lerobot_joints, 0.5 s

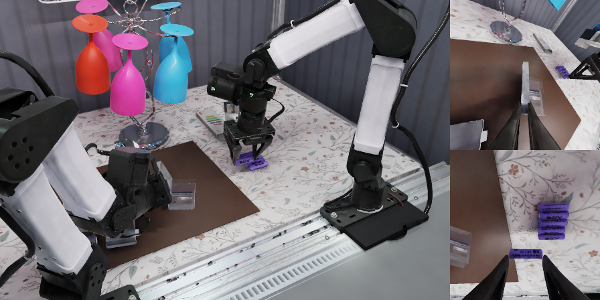R joints 39 88 54 -47 6 46, 228 -140 59, 17 2 -99, -11 -99 -4, 50. L joints -52 75 5 43 -11 -32, 215 86 60, 70 -56 -44, -41 -82 40, 9. Camera -498 322 621, 74 -42 -54, -49 -87 0
{"right_j1.pos": 39.1, "right_j2.pos": 87.9, "right_j3.pos": 53.5, "right_j4.pos": -47.4, "right_j5.pos": 5.9, "right_j6.pos": 45.6, "right_grip.pos": 55, "left_j1.pos": -52.1, "left_j2.pos": 74.8, "left_j3.pos": 5.0, "left_j4.pos": 42.6, "left_j5.pos": -11.4, "left_j6.pos": -32.3, "left_grip.pos": 10}

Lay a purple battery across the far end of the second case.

{"right_j1.pos": 53.6, "right_j2.pos": 106.5, "right_j3.pos": 74.7, "right_j4.pos": -47.7, "right_j5.pos": 8.0, "right_j6.pos": 80.5, "right_grip.pos": 49, "left_j1.pos": -52.1, "left_j2.pos": 74.3, "left_j3.pos": 4.9, "left_j4.pos": 42.5, "left_j5.pos": -11.4, "left_j6.pos": -32.5, "left_grip.pos": 5}
